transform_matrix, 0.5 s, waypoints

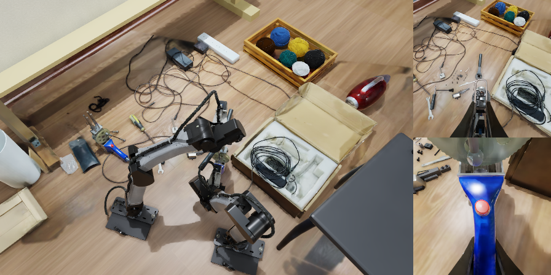R 218 -68 25, 71 3 -71, 2 -100 -2, 24. L 309 -62 346, 76 4 -65, 8 -100 3, 17. Camera -264 -190 1260, 48 16 -86, 29 -96 -1
right matrix: 0.709 0.024 0.705 0.218 0.002 -1.000 0.031 -0.068 0.706 -0.020 -0.708 0.025; gripper: 0.024
left matrix: 0.645 0.084 0.760 0.309 0.080 -0.996 0.042 -0.062 0.760 0.034 -0.649 0.346; gripper: 0.017

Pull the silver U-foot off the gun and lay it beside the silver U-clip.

right gripper: 0.000
left matrix: 0.660 0.072 0.748 0.311 0.036 -0.997 0.064 -0.066 0.750 -0.015 -0.661 0.346; gripper: 0.000
